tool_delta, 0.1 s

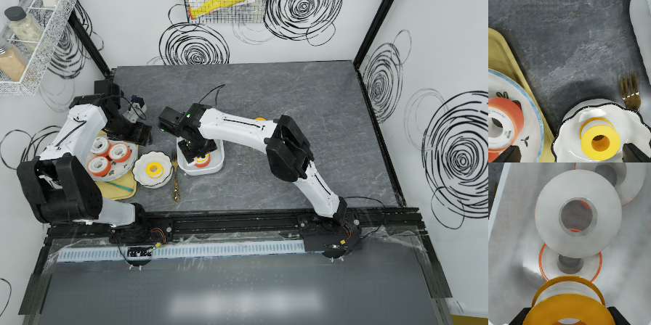R -152 746 425, -11 97 21, 86 -1 51, 56. L -352 715 459, 6 97 24, 97 -1 -22, 77. Camera 841, 0 89 46, 100 0 0

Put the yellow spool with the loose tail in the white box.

R495500518500500501459 L500500500500500500501
